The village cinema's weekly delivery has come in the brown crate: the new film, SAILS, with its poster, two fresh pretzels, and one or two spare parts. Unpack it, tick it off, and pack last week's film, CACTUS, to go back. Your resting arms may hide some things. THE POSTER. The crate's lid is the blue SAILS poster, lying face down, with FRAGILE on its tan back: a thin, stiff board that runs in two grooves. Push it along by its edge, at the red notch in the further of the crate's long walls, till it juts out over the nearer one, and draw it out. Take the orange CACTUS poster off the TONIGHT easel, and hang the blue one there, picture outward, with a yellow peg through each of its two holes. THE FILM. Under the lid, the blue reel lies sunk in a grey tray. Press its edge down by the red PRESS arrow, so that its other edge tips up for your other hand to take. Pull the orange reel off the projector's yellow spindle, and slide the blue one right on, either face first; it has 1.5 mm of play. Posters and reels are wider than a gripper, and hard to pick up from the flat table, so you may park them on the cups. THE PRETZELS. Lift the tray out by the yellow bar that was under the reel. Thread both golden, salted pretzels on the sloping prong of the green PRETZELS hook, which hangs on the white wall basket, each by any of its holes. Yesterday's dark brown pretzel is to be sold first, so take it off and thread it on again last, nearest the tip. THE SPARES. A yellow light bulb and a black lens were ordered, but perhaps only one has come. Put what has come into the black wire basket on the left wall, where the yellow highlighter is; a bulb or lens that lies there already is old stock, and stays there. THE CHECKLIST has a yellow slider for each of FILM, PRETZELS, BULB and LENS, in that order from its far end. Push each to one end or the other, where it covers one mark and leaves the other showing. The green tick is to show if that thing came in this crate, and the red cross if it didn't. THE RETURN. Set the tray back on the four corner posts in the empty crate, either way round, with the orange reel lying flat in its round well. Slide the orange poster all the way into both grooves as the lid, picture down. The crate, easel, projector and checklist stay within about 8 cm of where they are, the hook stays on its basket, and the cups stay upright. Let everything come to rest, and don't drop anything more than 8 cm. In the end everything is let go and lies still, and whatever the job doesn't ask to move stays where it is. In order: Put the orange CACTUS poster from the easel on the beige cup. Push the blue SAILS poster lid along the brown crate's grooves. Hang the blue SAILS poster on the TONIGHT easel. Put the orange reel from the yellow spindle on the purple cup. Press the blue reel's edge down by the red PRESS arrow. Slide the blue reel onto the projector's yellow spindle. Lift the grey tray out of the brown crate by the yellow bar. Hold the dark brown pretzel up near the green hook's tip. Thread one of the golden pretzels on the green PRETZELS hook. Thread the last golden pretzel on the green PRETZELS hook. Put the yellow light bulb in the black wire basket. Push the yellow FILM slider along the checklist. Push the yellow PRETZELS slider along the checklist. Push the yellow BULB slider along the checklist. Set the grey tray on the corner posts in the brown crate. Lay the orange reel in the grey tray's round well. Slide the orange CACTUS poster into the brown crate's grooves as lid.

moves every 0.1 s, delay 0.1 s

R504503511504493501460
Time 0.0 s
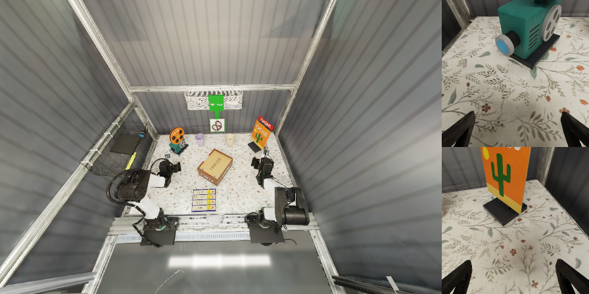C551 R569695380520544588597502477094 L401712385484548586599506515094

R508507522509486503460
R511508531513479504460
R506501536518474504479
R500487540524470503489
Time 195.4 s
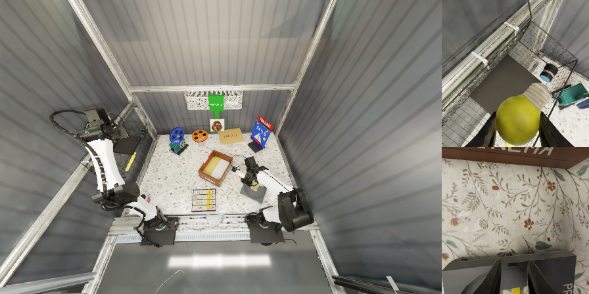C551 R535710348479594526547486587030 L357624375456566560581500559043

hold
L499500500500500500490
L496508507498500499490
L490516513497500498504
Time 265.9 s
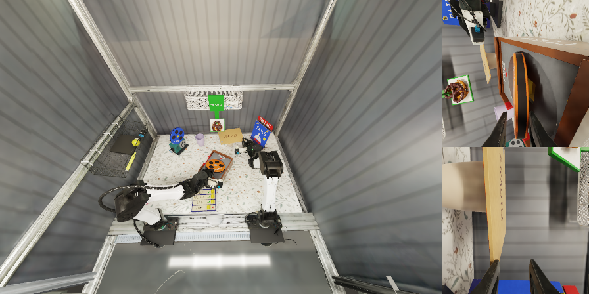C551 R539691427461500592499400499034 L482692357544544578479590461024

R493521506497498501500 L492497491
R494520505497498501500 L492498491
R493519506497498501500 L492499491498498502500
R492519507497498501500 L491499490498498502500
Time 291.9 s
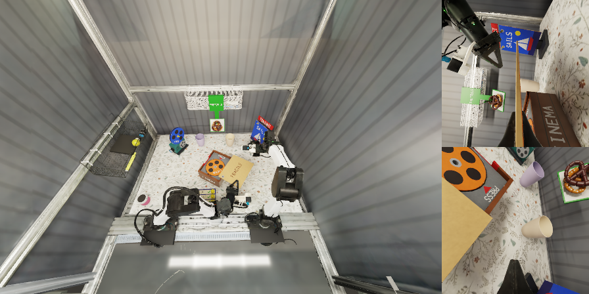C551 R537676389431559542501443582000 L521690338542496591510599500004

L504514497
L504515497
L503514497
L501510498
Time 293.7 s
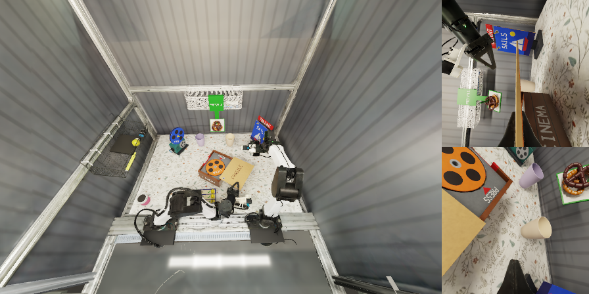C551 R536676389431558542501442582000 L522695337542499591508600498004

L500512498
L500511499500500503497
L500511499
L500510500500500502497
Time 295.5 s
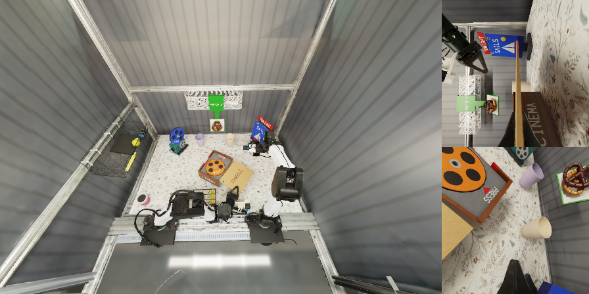C551 R536676389431558542501442582000 L522701333546502589499600499004

L494500497
L494501497
L495500498
L496500500
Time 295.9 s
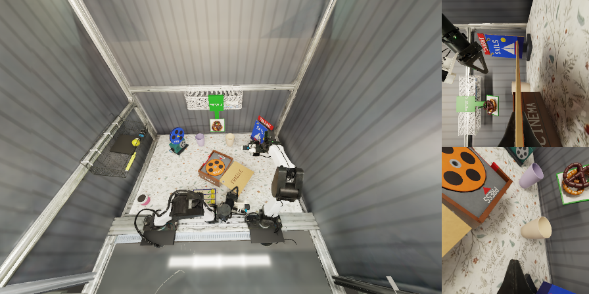C551 R536676389431558542501442582000 L521701332547502588499600498004

L497501501
L497501502
L497502502
L498502502
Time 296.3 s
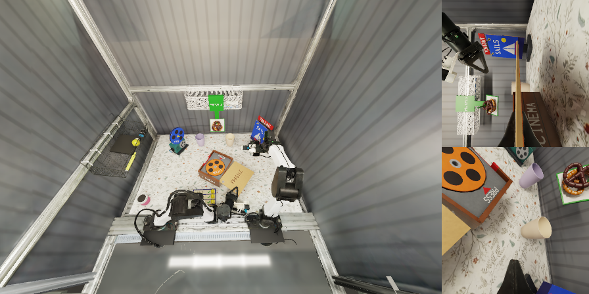C551 R536676389431558542501442582000 L521701332548502588500600498004

L498502502
L498503502
L498503502
L498502502
L498502502
L498503502500497501497
L499502503500496500497
L499502505500495500497
L499502507501493500497
L499504507501493501497
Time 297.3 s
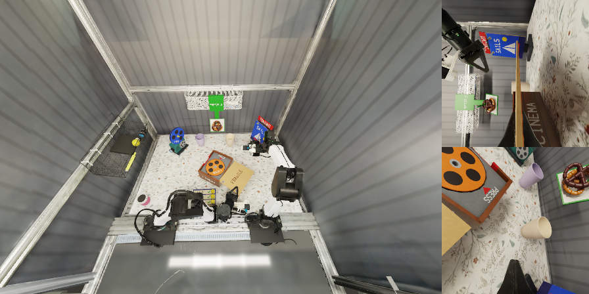C551 R536676389431558542501442582000 L521700332546501589503600497004

L500505506502493503497
L500505506502493503497
L499506507502493503497
L499506507502493504497
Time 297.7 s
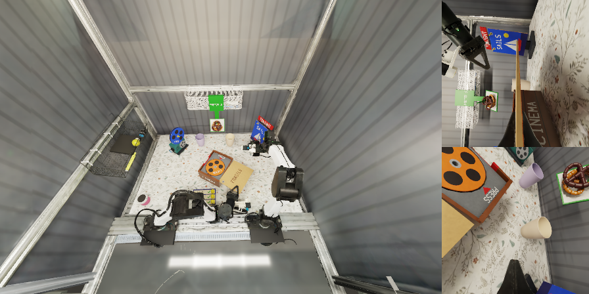C551 R536676389431558542501442582000 L522699333542500591505600497004

L499507507502493505497
L498507508502492505497
L498507508502492505497
L496507508502493505497
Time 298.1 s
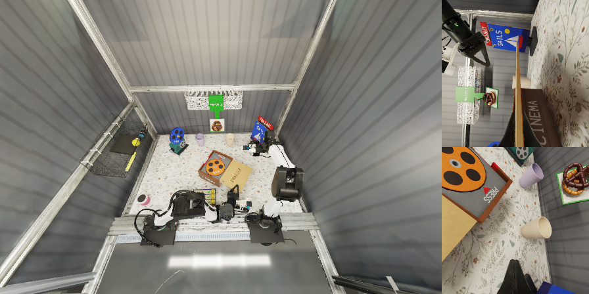C551 R536676389431558542501442582000 L522699334538499592506600498004

L495507508502494505497
L493508509503495505497
L492507510503495505497
L489507511502495505497
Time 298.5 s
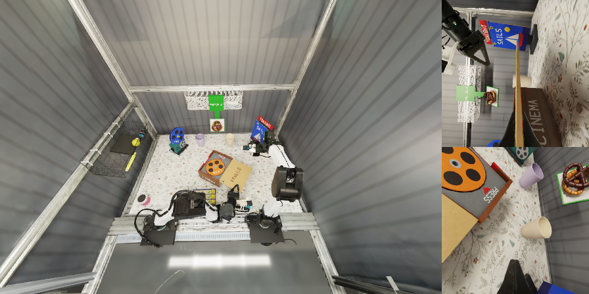C551 R536676389431558542501442582000 L522700335538499593505600499004

L486506513502496504497
L483506514502496504497
L481505516501496503497
L481503517501495502497
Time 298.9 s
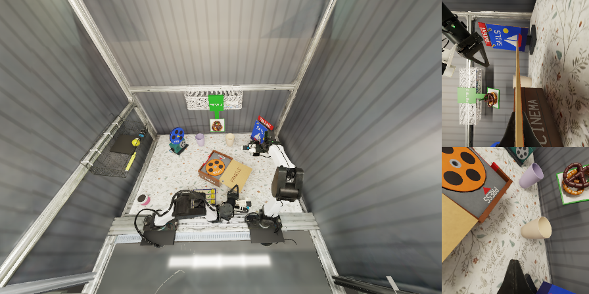C551 R536676389431558542501442582000 L521701335539499592501600500004

L481502517500495500497
L482501516500495500497
L483501515500496500497
L486502513500496500497
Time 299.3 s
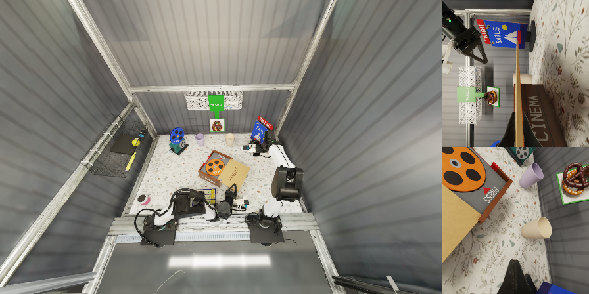C551 R536676389431558542501442582000 L518701337539500592501600500004

L489502511500496500497
L490502510500496500497
L491502510500496500497
L491501510500496500497
L491502510500496500497
L491502510500496500497
L492501509500497500497
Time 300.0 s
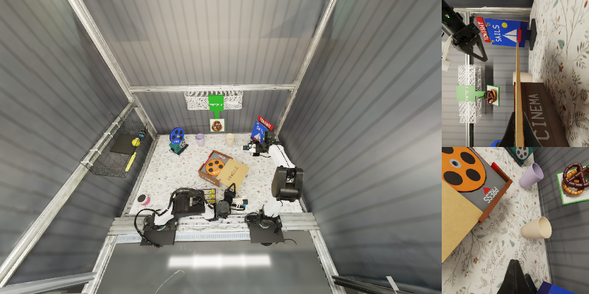C551 R536676389431558542501442582000 L516701338538500593501600500004

L494501508
L494501507
L495501506
L495501506
L496501505
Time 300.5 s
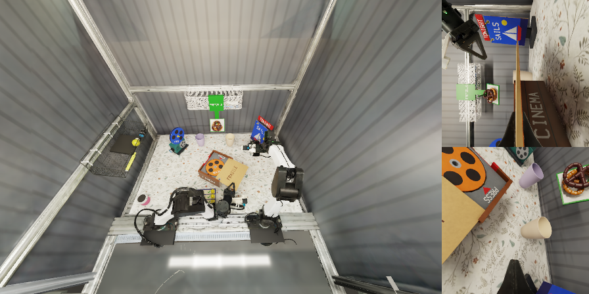C551 R536676389431558542501442582000 L516701339537500593501600500004

L497501505
L497501504
L497501504
L497501504
L498501504
L498501503
L498501503
L499501502
L499501502
L499501502
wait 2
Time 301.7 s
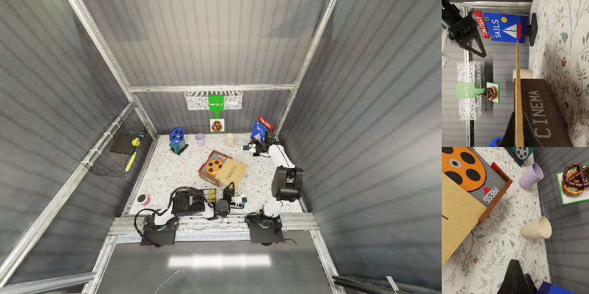C551 R536676389431558542501442582000 L515701340536499593501600500004

hold
hold
hold
L501501500500500500533
L501501500500500500533
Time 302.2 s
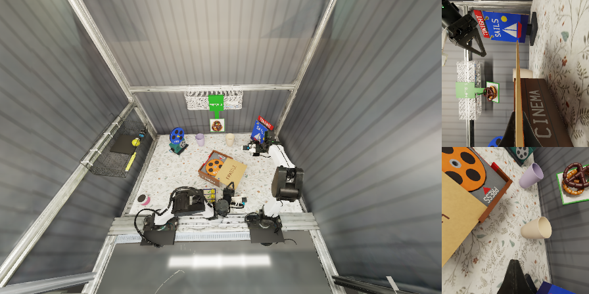C551 R536676389431558542501442582000 L514701341534500594503600499014

L504500498501501502522
L510498493502504504500
L511498493502505504500
L510497493502505504500
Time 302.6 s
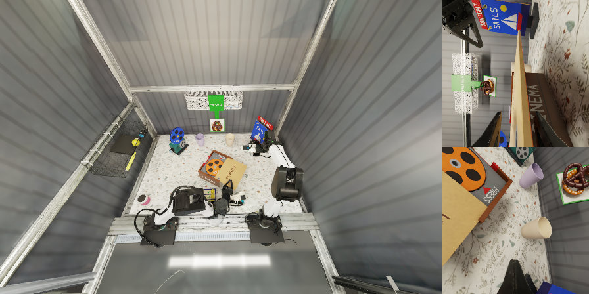C551 R536676389431558542501442582000 L512702342531500595504600499036

L509497494502504503500
R500504490495505496500 L517497488501505501500
R500508480489510491500 L524497484501506498500
R501512470484515488500 L530498480501507497500
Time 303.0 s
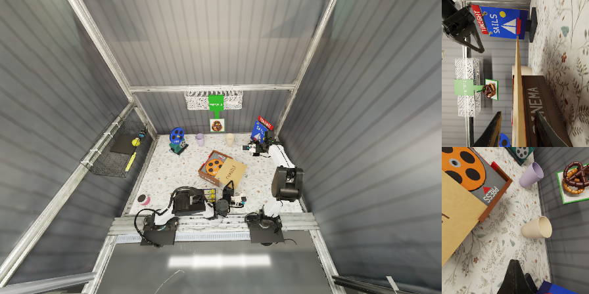C551 R537677389433561542502445583000 L516701339535499594502600500036

R501512462481517486500 L530501479501507497500
R505512460480519485500 L530498477500510496500
R508515460479520484500 L530494474500512496500
R509519458477521483500 L522483474500518496500
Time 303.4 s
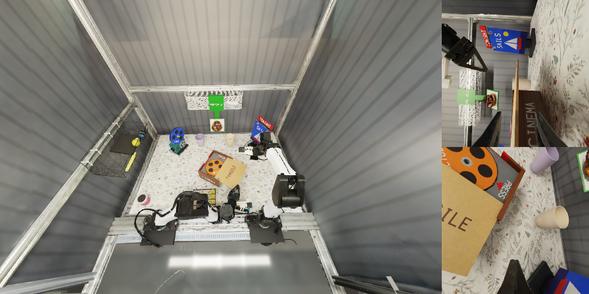C551 R535678379447575540508457590000 L525702332543497590505600500036

R510520457477521483500 L515475475499523497500
R511520457477522482500 L497467483497523498500
R513519456478522482500 L485452490495521495500
R513516459480520484500 L475451499491511491500
